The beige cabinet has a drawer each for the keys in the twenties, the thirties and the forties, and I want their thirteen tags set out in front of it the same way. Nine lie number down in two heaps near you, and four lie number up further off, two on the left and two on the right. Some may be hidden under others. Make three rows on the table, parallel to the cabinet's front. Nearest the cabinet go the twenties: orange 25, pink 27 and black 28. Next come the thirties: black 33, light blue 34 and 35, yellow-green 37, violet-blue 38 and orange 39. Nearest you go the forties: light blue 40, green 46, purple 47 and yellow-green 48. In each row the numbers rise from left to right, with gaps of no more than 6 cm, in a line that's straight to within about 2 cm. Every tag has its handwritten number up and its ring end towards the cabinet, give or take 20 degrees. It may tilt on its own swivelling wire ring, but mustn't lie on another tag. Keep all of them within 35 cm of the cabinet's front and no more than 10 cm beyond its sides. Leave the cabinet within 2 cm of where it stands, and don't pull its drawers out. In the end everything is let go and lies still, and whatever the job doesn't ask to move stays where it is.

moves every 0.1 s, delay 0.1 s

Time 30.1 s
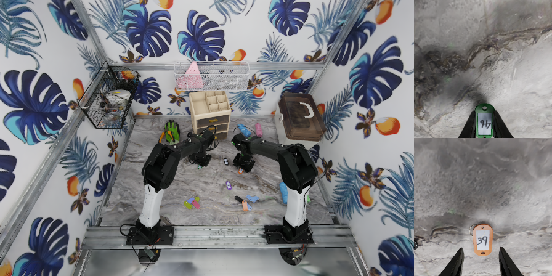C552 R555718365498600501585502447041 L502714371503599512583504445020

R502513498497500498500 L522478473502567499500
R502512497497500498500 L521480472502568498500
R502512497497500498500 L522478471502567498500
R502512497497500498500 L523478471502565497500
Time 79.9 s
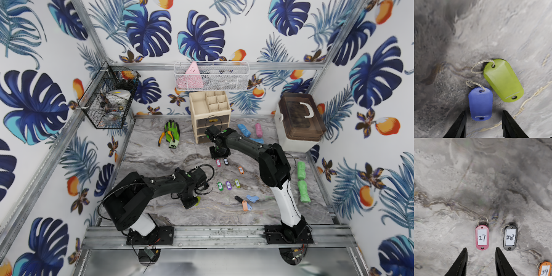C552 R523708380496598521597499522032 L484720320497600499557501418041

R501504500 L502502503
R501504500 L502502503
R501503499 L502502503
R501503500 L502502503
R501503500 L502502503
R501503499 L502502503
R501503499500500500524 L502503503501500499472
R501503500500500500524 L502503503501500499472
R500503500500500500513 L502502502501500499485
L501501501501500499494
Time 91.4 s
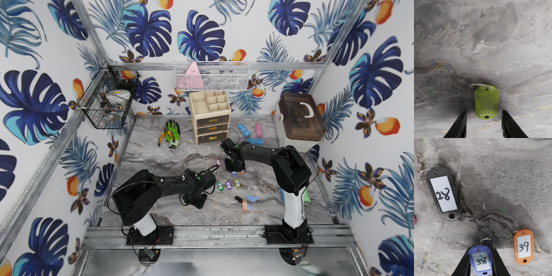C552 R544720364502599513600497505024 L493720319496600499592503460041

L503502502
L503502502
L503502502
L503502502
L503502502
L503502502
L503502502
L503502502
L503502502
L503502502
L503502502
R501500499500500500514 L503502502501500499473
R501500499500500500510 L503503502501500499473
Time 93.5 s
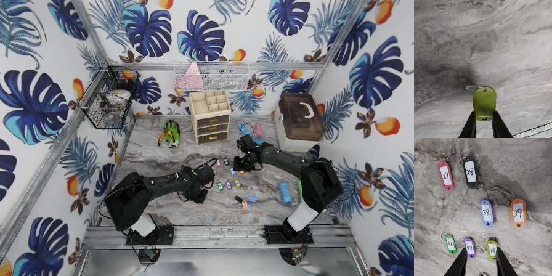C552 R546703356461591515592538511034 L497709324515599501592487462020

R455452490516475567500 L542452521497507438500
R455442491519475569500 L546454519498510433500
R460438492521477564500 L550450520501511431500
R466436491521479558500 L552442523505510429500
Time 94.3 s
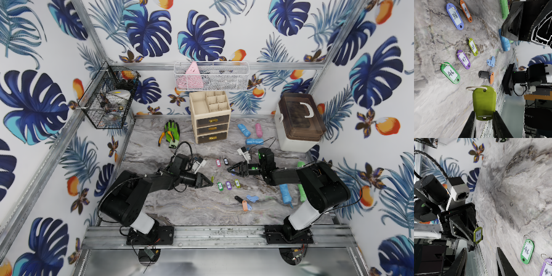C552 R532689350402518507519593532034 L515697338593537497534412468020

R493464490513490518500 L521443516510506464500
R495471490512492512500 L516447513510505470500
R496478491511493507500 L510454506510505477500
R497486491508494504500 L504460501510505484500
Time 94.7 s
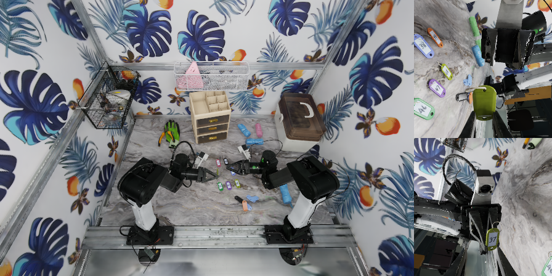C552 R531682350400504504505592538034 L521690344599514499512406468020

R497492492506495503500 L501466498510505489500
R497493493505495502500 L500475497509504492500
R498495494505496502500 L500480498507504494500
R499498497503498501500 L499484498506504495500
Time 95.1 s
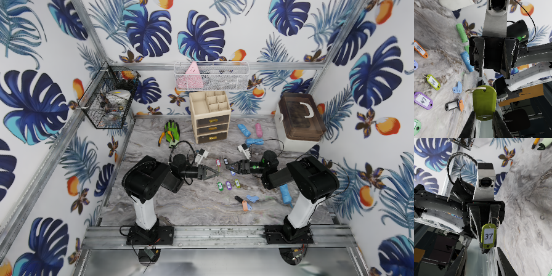C552 R531680348400502500502591541034 L521685343600507498505407464020

L499487498505503497500
L500491499504502498500
L501493501503501499500
L501493502503500499500
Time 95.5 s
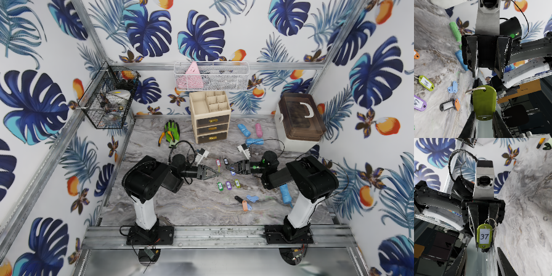C552 R531679348400501499501590543034 L521683342600505494502408461020

L500495502
L500497501
hold
hold
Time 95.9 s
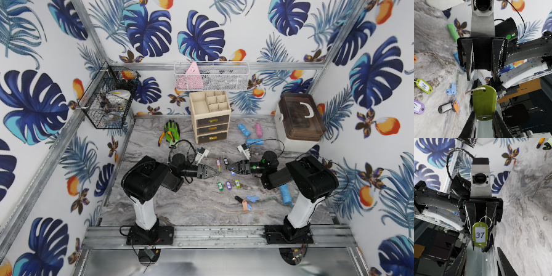C552 R531680348400501499501590543034 L521682342600504494501408460020

hold
hold
R491500498499500500523
R481500496499500500523
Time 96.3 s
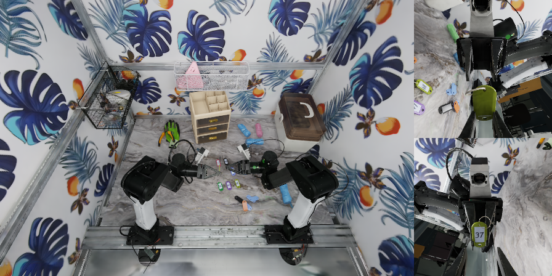C552 R530680347400501499500590543044 L521681342600504494501409459020

R476500497499500501513
R476499502
R481496508501504501500
R484492510503504502500
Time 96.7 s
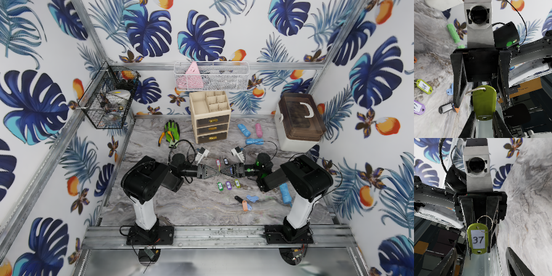C552 R522682344400502495500592540056 L521682342600504494501409459020

R490492510503504502500
R495494510502503501500
R498494509502503501500
R499493508502502501500
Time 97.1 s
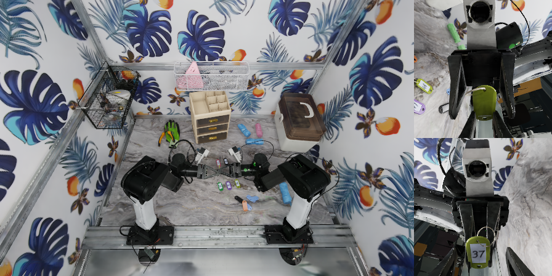C552 R520681344400501497500591541056 L521682342600504494501409459020

R499494507
R499494506
R500495505
R500497503
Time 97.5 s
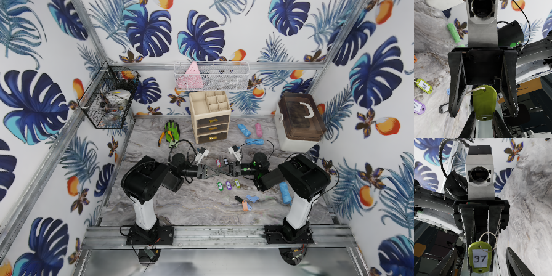C552 R520680346400501498500591542056 L521682342600504494501409459020

R500498502
R501498502
R501498501
hold
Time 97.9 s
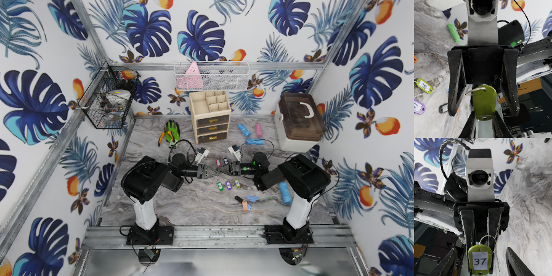C552 R520680346400501498500591542056 L521682342600504494501409459020

hold
hold
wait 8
R500499500500500500460
R501499501500500500460
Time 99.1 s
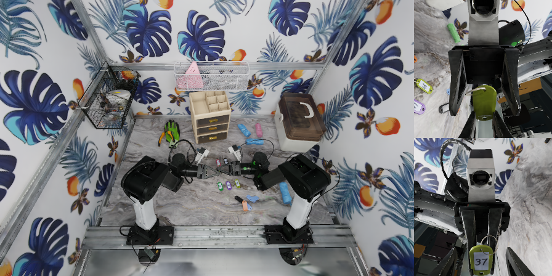C552 R520680346400501498500591542038 L521682342600504494501409459020

R501499501500500500476
R501501501500500500491
R501501501500500500493
R500501501501500500493
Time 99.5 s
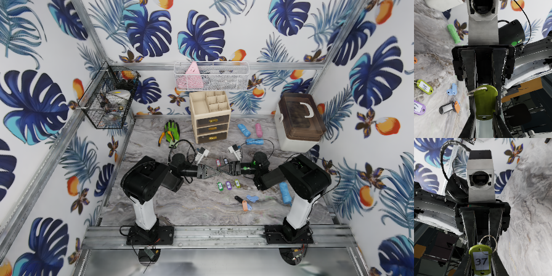C552 R520679346400501498500591542021 L521681343600504494501409459020

R501501502501500500493
R501500502
hold
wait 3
L499501500500500500514
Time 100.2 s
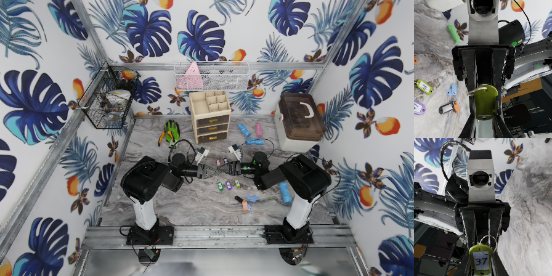C552 R520679346400501498500591542021 L521681343600504495502409459020

L499501500500500500513
R508503501500501498490 L490501501500500500509
R513505499499501495490 L480500502
R515511501498502487490 L473500501
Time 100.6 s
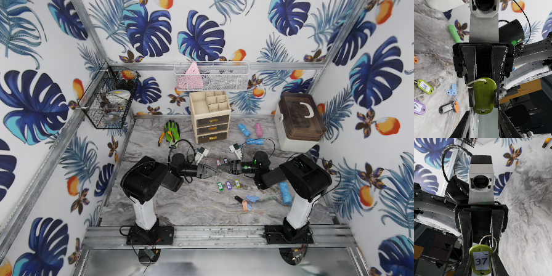C552 R522679349400502501502590544021 L519682344600504496502408460032

R514518500496502481490 L473499497
R511528501494503471490 L483497493502503499500
R510539504491505464490 L492497492502504499500
R512553506488509451490 L497497492503504499500
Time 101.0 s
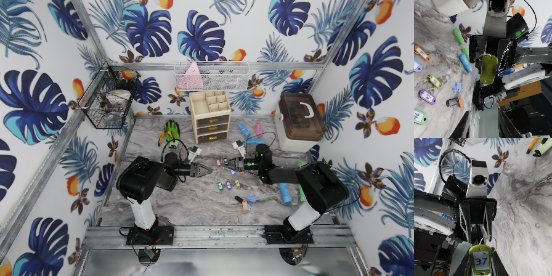C552 R525679353402519506520585548021 L513682345600504497503408462032

R515562505487511441490 L498497494503503499500
R518567502486513433490 L498497495503502499500
R523569499486514428490 L498497496503502499500
R530577497485515426490 L498498496503502500500
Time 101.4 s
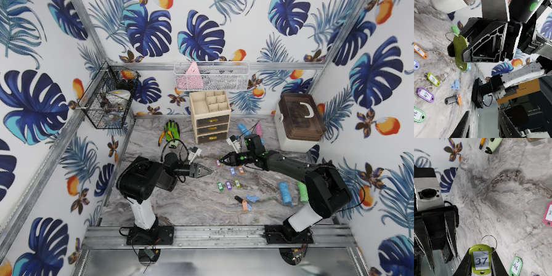C552 R523687361425563517564565541021 L513682344600504496502408461032

R539580496485517425490 L498498498
R541573495487515434490 L499498499
R541561494490514444490
R537548491493511462490 L500503500
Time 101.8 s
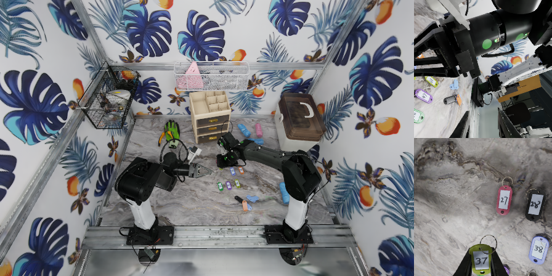C552 R526708364477596516594518529021 L512681343600504494501409458032

R531539490496508476490 L500503500
R522528489497506486490
R516525488497504490490
R511522488496503492490
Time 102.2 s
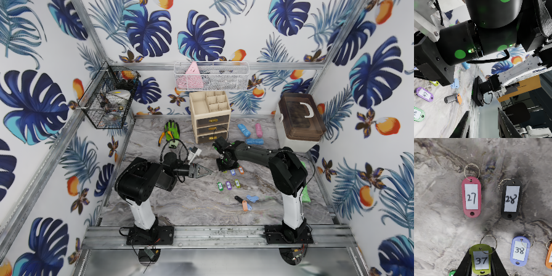C552 R531715365493598517597503525021 L512681343600504494501409459032

R510519488496503493490
R509515488496502494490
R508513488496502495490
R509513487496502495490
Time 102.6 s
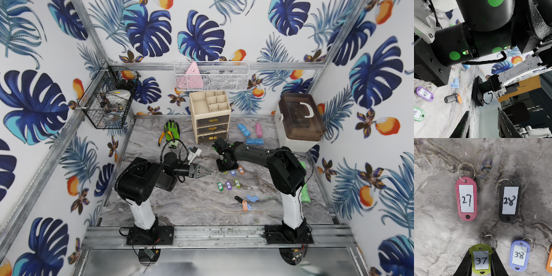C552 R531717365494598517597502524021 L512681343600504494502409459032

R509513487496502494490
R508512488496502495490
R504508492497501496490
R503504494498501498490
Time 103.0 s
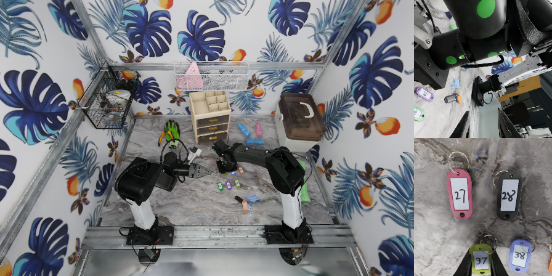C552 R533719363497599515597500523021 L512681343600504494502409459032

R503501496
R502500498
R501499499
hold
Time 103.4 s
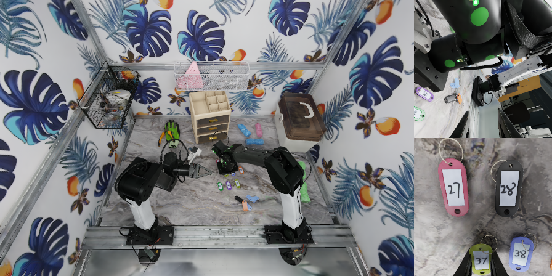C552 R534720362498599514597498522021 L512681343600504494502409459032

hold
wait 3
R499498500500500500504
hold
R499498501501500500490
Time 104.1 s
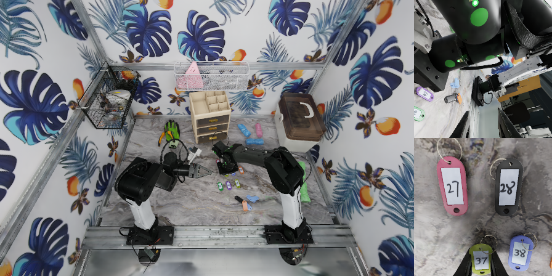C552 R534720362499599513597498522021 L512681343600504494502409459032

R499498501
R499498501
R499498501501500501514
R499498502501500501513
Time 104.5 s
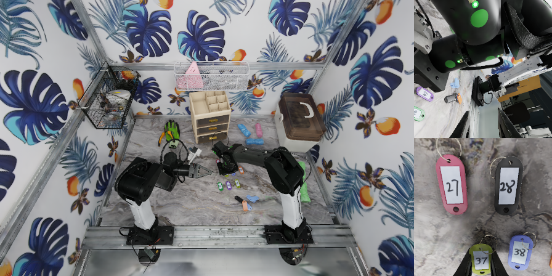C552 R534720361499599513597498522023 L512681343600504494502409459032

R499486501501500501509
R499473501
R505467484499494500500
R509463468499489500500
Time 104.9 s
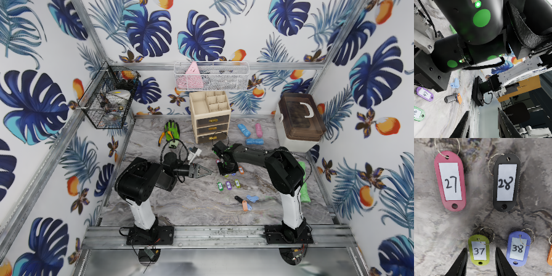C552 R534717361500599513597497523032 L512681343600504494502409459032

R516472446495477499500
R523487430491467496500
R524498426488462495500
R523503427487460495500
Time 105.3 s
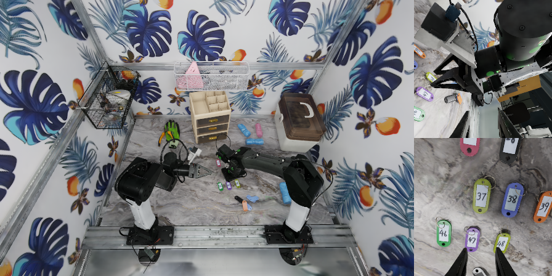C552 R541710342500600509589496546032 L512681343600504494501409459032

R517502441489467497500
R513500454492475499500
R507499473494485500500
R503499484495491501500
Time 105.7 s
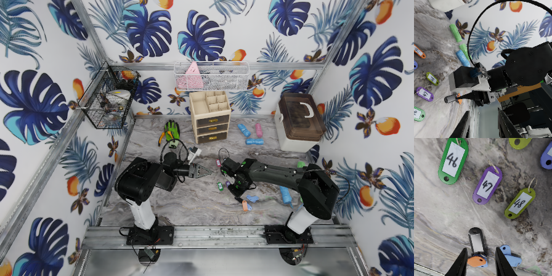C552 R546710328503600503572496569032 L512681343600504494501409459032

R501500492496495501500
R501500493497497501500
R501500493497498501500
R501500494497498501500
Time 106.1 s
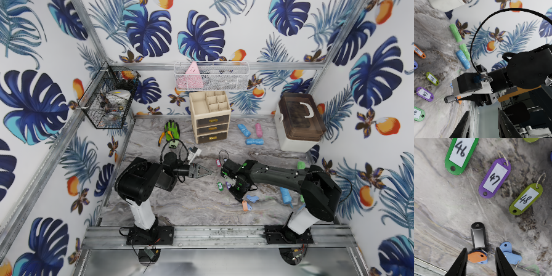C552 R547710327502600502571497571032 L512681343600504494501409459032

R500499495497498501500
R500499496
R500499498
R501500499
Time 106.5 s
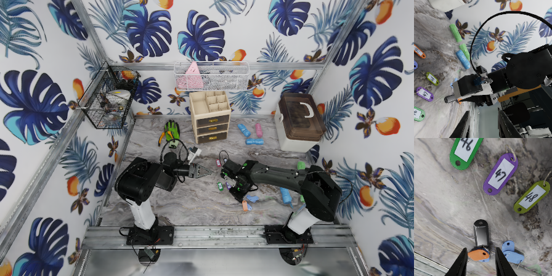C552 R546710326502600499569499572032 L512681343600504494501409459032

hold
hold
hold
R500509501500498500509
R499517502500495500509
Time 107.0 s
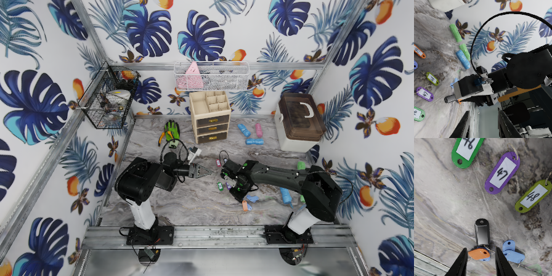C552 R547710325502600499569500573036 L512681343600504494501409459032

R498522503501494500505
R495524505501494500500
R495523505501496501500
R495520506
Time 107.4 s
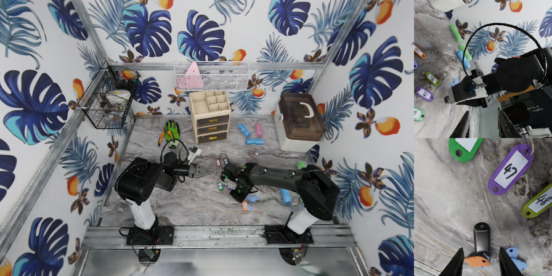C552 R547716325503600498565500576041 L512681343600504494501409459032

R495517505
R495515505
R496514504
R497513504
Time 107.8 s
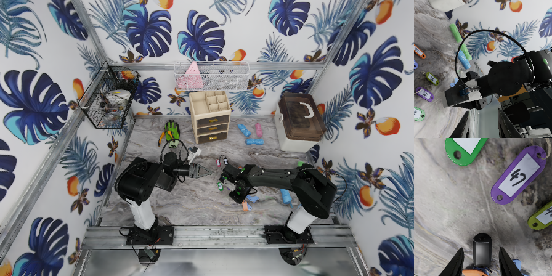C552 R547719325501600499564500577041 L512681343600504494501409459032

R497511503
R497509503
R498507502
R498507502
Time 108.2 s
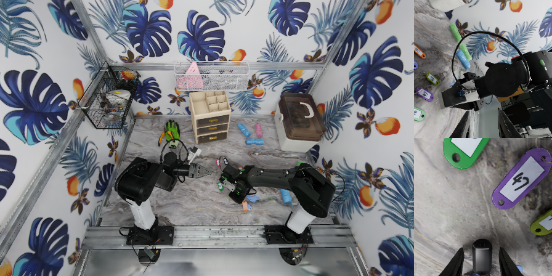C552 R546720325501600500564500577041 L512681343600504494501409459032

R499507502
R499507502
R499505501
R499503501
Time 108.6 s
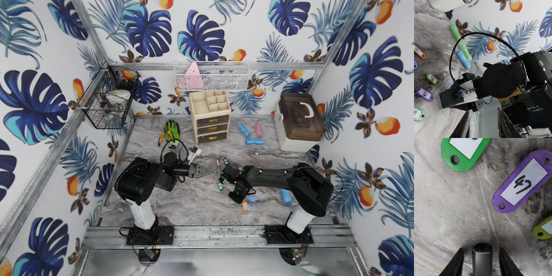C552 R546721325501600499564500577041 L512681343600504494501409459032

R499503501
R499503501
R499502501
R500502501
R500503501
R499503501
R499502501
R499503501
R500503501
R499503501500500499473 L500500500509500499524
R499503501500500499473 L500500500519500498524
R500503501500500499485 L501499500537500497513
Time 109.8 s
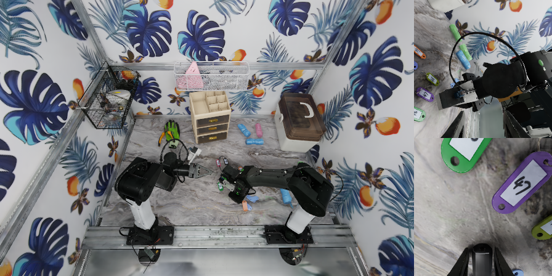C552 R546721326501600500564500577021 L512681343600504494501411454056

R501502501500501499493 L501499500551500497500
R501489501500500499493 L501499500562500497500
R500475501500500499494 L501500500567500497500
R492458509498504511504 L501503500569500497500
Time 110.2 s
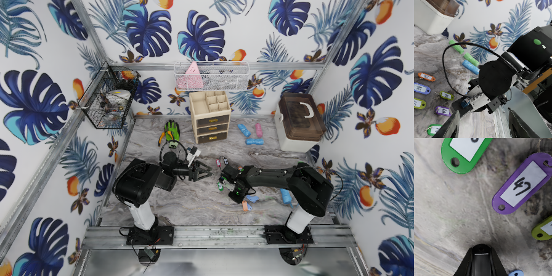C552 R547720325502600499564500577021 L512679343600504496499448415056

R482443518497507523500 L501506500569501498500
R475439523494512540500 L501506500570500498500
R470442523492513550500 L501504500571500498500
R466449519491513557500 L501504500571501497500
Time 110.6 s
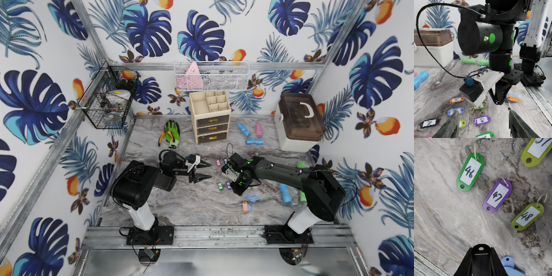C552 R543706333473596496571523566021 L512679344600504499499514401056

R461453517491512561500 L501503499571501498500
R457451518492512564500 L501502499572501497500
R454444523494512566500 L501502499572501497500
R457440525497511561500 L502501499573501497500
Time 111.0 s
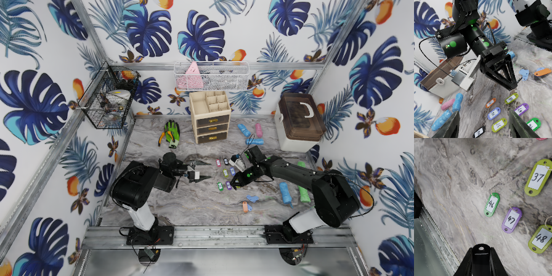C552 R536701338427568496559567545021 L512679344600502501499574433056

R461436527500509556500 L502502499572501497500
R466436527503508548500 L502504499569501497500
R471439527503507543500 L503506499566501498500
R476443523504506536500 L503507499554501498500
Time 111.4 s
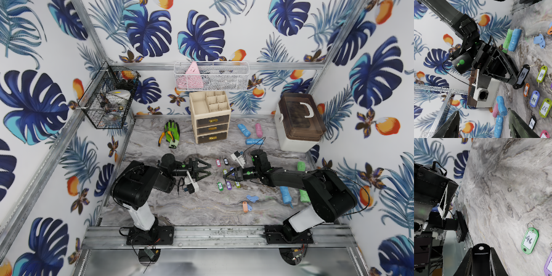C552 R527692344405532504531589533020 L512678344600500501500600497056

R480445520505505531500 L503507499544500499500
R486451511507502523500 L506507498527500500500
R492458505508500516500 L509508498514501501500
R496468501508499510500 L516508498505501501500
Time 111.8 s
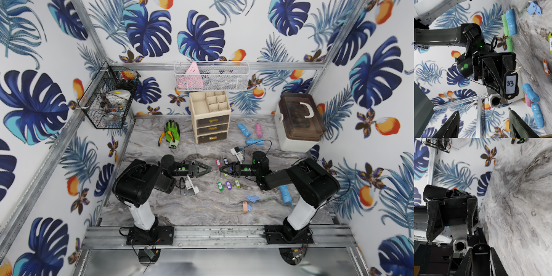C552 R522684349401511510514594531021 L512678343600499500501594534056

R497478499506499507500 L522508499
R497484498505499505500 L526508501
R497486498504499504500 L526507504
R498490498503499502500 L522508506497498502500
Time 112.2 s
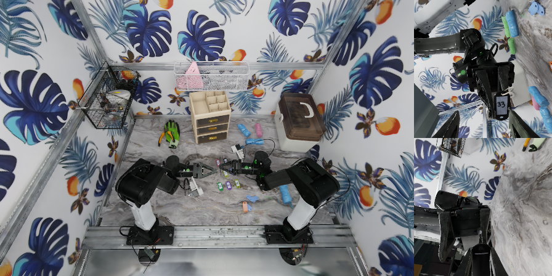C552 R522680350401506510509594534021 L519677342600498498503592538056

R499494499 L518510506496498502500
R500495499 L512511505495498503500
R500495500 L508512504495499503500
R500495500 L507511504495499503500
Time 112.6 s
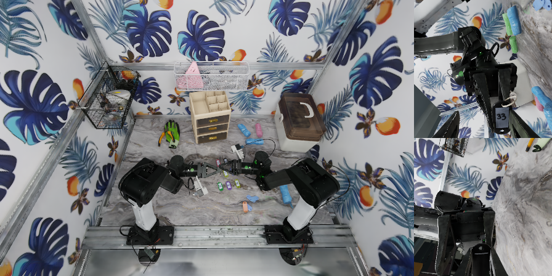C552 R522680349401506509509593535021 L522677343600498500502592539056

R499496500 L506510503495500502500
R499497500 L506510502495500502500
L505510502495501502500
L504507501496501502500
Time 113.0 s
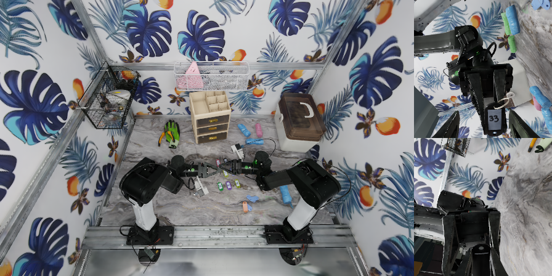C552 R522679349401505509508593536021 L523679343600499500501593537056

L503504501497500501500
L501503500
L501502499
hold
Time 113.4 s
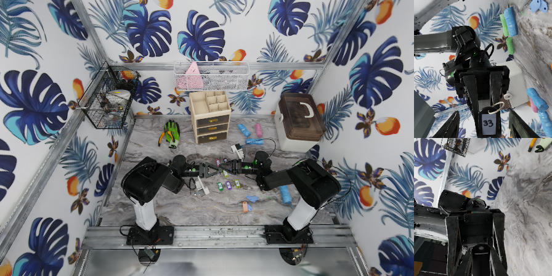C552 R522679349401505509508593535021 L523680344600500500500594535056

hold
hold
hold
hold
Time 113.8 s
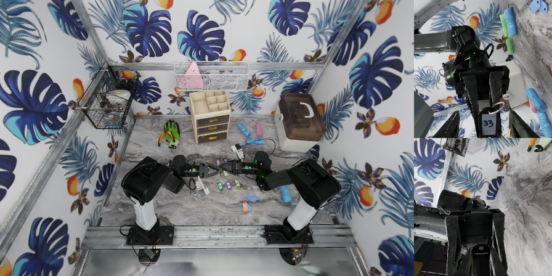C552 R521679349401506509508593535021 L524680344600500500500594535056

L499502499500500500460
L499503499500500500460
L499503499500500500476
L499501498501501500493
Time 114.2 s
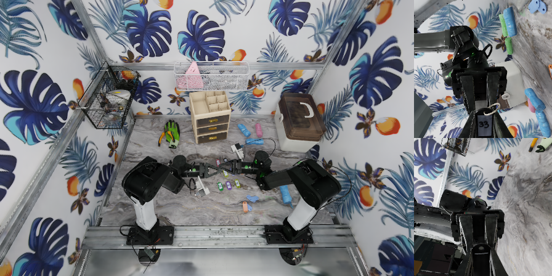C552 R521678349400505508508593536021 L524681344600500501500594534020

L499501498501501500494
L499501498501501500494
L499501498501501500504
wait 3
R501501500500500500514
R501501500500500500513
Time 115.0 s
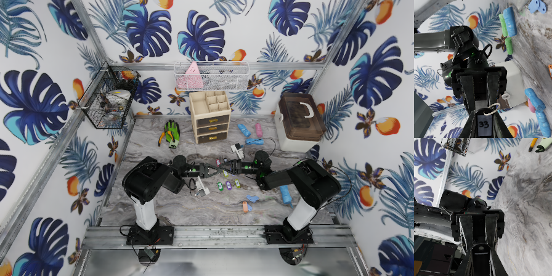C552 R521678349400505508508593536024 L523681344600500501500594534020

R512501498500500499509 L492502500495499501500
R522501496501499497500 L484502502489497502500
R528505489502497491500 L481506505471492505500
R529511482502494485500 L480507509457487507500
